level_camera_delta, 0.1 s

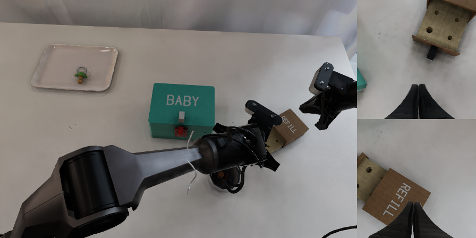R 341 583 370, -41 87 27, 52 -1 85, 0. L 170 604 266, 22 91 36, 79 5 -61, 0. Camera 693, 0 87 50, 100 -1 0

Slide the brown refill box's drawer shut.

R500500500500500500500 L512508500499496495500
